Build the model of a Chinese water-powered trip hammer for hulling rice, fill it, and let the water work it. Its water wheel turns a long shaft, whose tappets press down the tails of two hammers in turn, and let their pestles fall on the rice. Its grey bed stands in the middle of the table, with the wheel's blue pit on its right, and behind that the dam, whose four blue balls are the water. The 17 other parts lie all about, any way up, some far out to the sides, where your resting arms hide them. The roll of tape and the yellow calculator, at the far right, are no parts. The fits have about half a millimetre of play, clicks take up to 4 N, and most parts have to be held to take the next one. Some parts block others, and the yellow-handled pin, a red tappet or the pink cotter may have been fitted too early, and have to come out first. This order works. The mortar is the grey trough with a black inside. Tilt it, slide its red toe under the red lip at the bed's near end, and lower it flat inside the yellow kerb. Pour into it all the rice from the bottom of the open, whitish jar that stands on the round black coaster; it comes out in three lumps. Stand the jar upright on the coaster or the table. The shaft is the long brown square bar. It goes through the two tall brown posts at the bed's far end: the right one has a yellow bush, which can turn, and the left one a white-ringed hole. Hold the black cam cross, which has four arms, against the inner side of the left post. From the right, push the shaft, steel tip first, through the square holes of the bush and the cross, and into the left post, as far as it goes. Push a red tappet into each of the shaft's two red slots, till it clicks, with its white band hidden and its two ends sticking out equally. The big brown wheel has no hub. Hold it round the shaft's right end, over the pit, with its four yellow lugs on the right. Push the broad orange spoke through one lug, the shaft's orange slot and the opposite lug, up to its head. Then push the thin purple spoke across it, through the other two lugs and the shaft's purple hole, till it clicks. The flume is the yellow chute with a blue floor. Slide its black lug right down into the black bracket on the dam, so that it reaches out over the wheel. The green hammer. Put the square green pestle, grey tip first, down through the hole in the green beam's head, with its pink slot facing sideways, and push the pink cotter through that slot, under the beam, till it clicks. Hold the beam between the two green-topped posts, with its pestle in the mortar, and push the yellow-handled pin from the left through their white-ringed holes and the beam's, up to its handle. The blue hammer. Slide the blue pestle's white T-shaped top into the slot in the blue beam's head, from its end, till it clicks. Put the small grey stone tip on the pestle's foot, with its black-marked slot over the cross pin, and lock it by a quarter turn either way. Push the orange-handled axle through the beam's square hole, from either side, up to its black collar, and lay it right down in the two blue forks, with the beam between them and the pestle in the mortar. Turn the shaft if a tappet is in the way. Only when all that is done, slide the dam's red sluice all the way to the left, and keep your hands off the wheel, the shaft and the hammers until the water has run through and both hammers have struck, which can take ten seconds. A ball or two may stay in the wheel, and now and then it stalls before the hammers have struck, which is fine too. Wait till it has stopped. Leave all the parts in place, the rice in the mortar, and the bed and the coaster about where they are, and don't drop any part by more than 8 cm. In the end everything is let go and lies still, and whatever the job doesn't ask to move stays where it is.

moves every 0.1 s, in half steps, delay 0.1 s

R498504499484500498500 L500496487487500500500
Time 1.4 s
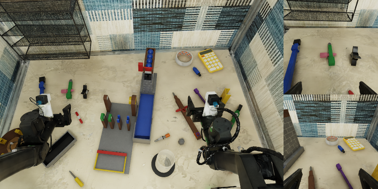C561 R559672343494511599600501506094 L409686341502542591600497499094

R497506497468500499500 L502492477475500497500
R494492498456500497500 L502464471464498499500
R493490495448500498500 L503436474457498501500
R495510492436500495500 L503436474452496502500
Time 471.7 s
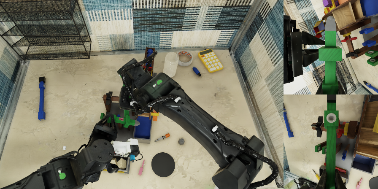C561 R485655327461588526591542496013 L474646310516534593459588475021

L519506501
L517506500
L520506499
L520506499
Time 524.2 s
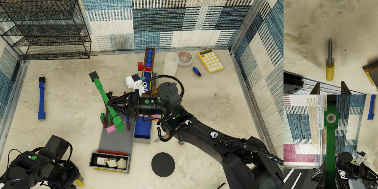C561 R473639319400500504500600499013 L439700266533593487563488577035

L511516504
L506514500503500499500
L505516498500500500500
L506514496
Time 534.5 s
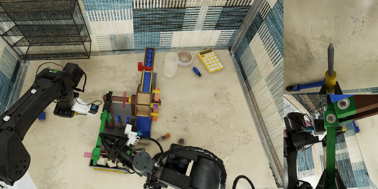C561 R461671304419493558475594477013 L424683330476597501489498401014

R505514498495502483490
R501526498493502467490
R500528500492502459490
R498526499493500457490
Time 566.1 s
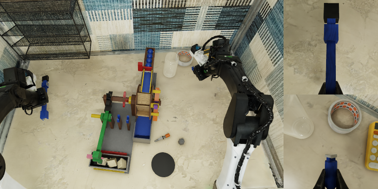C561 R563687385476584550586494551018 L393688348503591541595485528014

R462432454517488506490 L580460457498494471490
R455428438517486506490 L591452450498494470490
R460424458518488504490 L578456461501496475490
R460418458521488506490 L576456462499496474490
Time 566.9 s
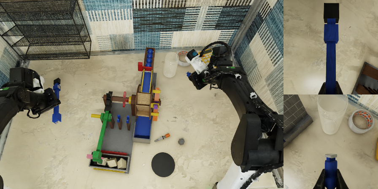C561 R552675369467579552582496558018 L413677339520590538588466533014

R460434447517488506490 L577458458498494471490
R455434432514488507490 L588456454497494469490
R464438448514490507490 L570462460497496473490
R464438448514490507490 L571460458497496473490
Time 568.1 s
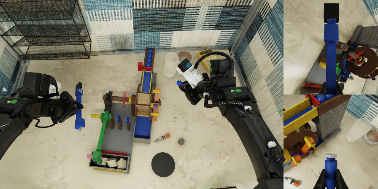C561 R536655345454568557573492568018 L444661325545581537572442539014

R465452438509492510490 L550468467502502482490
R459450427509490510490 L556468470504504482490
R470458444507492509490 L548472475506506485490
R465462444509494510490 L530478483507504488490
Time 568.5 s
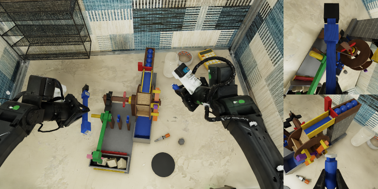C561 R530647336449564558570491571018 L450658321550579536569438539014

R458470440509494510490 L514484490505502491490
R450470433511494510490 L511488493505500493490
R443462441519494511490 L511488493505502493490
R440464454525496513490 L511488493505502493490
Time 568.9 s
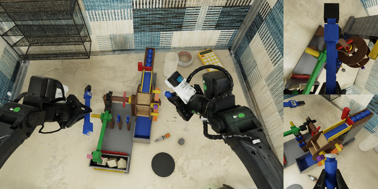C561 R522644326443560556565492576018 L452657320552578536568437539014

R437472464526496516490 L510488495507502494490
R435478469526498516490 L508490496504502495490
R435476469525498518490 L504494500
R433472469527498519490
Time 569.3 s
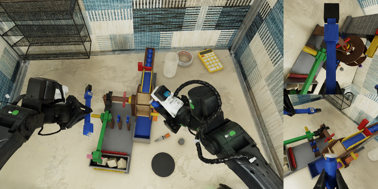C561 R510643317436554555559489580018 L453656319554576537566435537014

R459470485523502517490
R461468485523502517490
R454470481523500519490
R438474466525496520490
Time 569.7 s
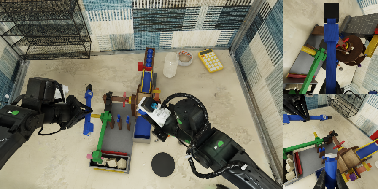C561 R500644312431548554555486582018 L453656319554575537566434537014

R454472474521498518490
R456468480520500520490
R451468478520500520490
R437476468520496520490
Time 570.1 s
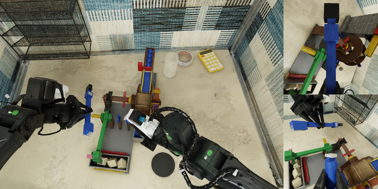C561 R490644305425541552550483585018 L453656319554575537566434537014

R451482476517498517490
R456482481516500519490
R451478478516498521490
R436480466517494523490
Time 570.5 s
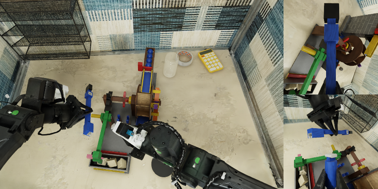C561 R481645298420535549545480587018 L453656319554575537566434537014

R451480476514496520490
R455484477513498518490
R459480478513498518490
R457484473513496516490
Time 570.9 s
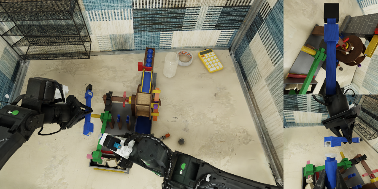C561 R471647292416531545539478589018 L453656319554575537566434537014

R462488475512494515490
R473484486510498514490
R486486503508500512490
R495488513507502509490
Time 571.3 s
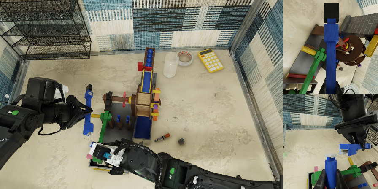C561 R464649287413528541535477591018 L453656319554575537566434537014

R499490519505504508490
R499492519506502507490
R501492522506502507490
R499490519506502507490
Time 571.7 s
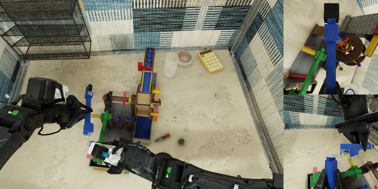C561 R463651289414529541536476590018 L453656319554575537566434537014

R498488518505500508490
R500484513505500508490
R500478511505500508490
R500474506507500509490
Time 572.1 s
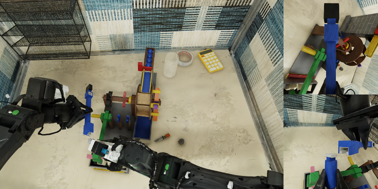C561 R463653291414530541535476591018 L453656319554575537566434537014

R500474504507500511490
R502474507507502511490
R502474507507502511490
R502478505505502508490
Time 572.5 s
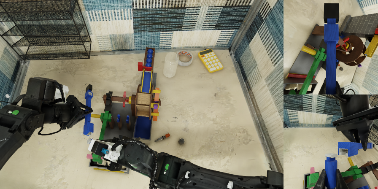C561 R463652291414528541535476590018 L453656319554575537566434537014

R503486503502502505490
R504492501
R506496500
R504498500
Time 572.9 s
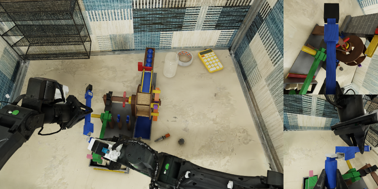C561 R462650291413526542536476590018 L453656319554575537566434537014

R504498500
R503496499
hold
hold
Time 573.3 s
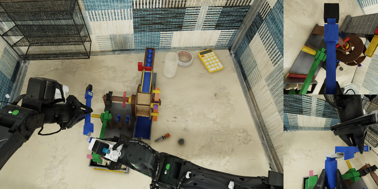C561 R463650291413525542536476590018 L453656319554575537566434537014

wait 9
R500504506
R500506513
R499508515
R498508512
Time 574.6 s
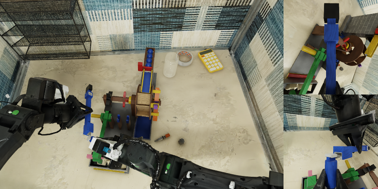C561 R463650292413525543538476589018 L453656319554575537566434537014

R494508504
R494508500
R494506500
R494508500
R494508500
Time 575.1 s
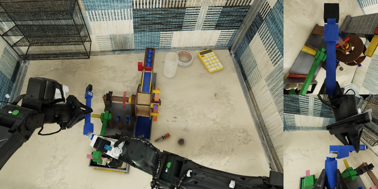C561 R464650294414525544538476589018 L453656319554575537566434537014

R494506500
R494504500
hold
R497496501
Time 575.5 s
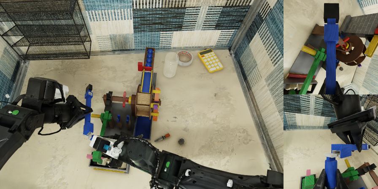C561 R463651293413526543537476590018 L453656319554575537566434537014

R499496502
hold
hold
hold
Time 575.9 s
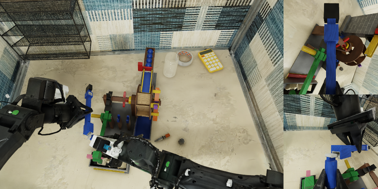C561 R463651294413525542537476590018 L453656319554575537566434537014

hold
hold
R500500500
R497498501
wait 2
R498496506
R497496509502498501490
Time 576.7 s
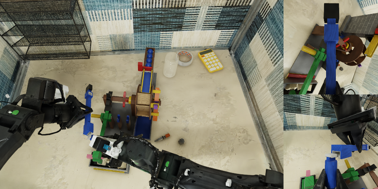C561 R463651294413526542537476590018 L453656319554575537566434537014

R495496513
R494496515
R496498518 L503498497
R497498520 L505498498
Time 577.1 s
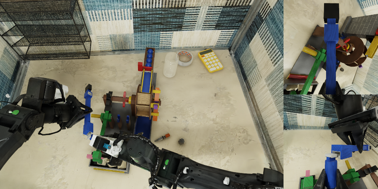C561 R462652294412526540535476591018 L453656320553576538567435537014

R499498521 L505498498
R499496519500506500490 L504498495
R502496518501508498490 L504498495
R502498518501508498490 L505500493
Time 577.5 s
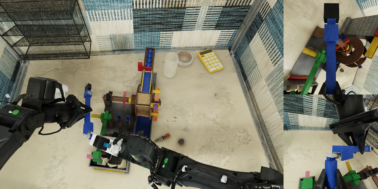C561 R462652295411525539533476591018 L453656320553576539567435537014

R502496518501508498490 L505500493
R503496516501508498490 L505500493
R503498516501508498490 L505500493
R505498515500508500490 L505500493
R500500500500500500490 L505500493
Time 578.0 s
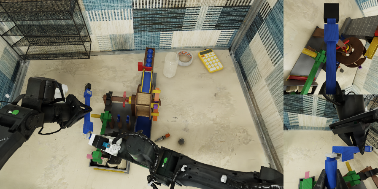C561 R461652295411525539533476591018 L452656321553575539566435536014

L505500491
L505500491
L505500493
R505498493500502500490 L505500493
R507498486499504497490 L505500493
R507498486 L505500493
R510492480500504500490 L505500493
R512486474 L504500495
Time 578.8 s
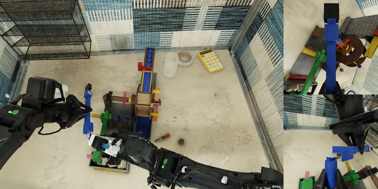C561 R462652294412526540534475591018 L453656320554575538566434536014

R511488476
R510490480
R508494490 L494502504
R506496496 L493502506503498503490
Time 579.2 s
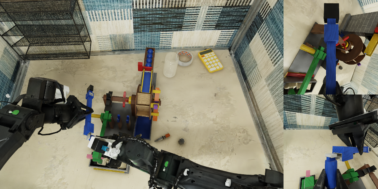C561 R462651293413526542536474590018 L454656319556575536565434537014

R505496498 L493502506502498505490
R505496498 L492502505504498506490
R505496498 L493502506505498504490
R503496497 L494502504
R504496495 L494500504
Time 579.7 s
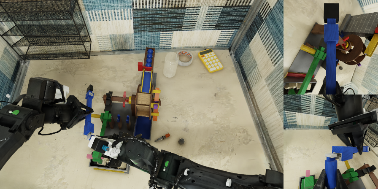C561 R462651294413526542536474590018 L454656319555575536565434537014

R502496494 L495500502
R503496492
R501498492
R498500489 L497502501
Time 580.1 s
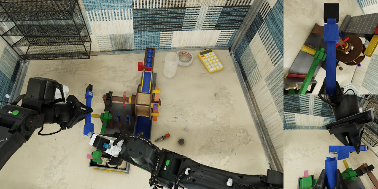C561 R463650295413526543537475590018 L453655319555575537565434537014

R498502489 L497504503
R497502490 L497506503
R498502493 L499504504
R497500497 L499502504
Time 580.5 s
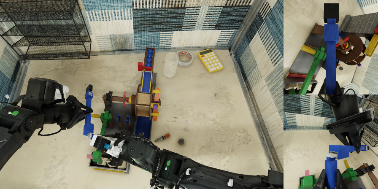C561 R463650294413526542536475590018 L453656319555575537566434536014

R499500497 L499500504
hold
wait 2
R497498501
R497500501
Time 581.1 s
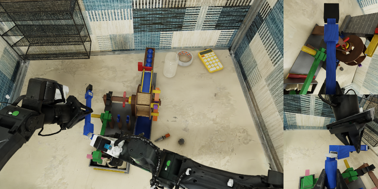C561 R464650294413526542536475590018 L453656319554575538566434536014

R497500503
R496502505
R496504505
R497504503
R496506500
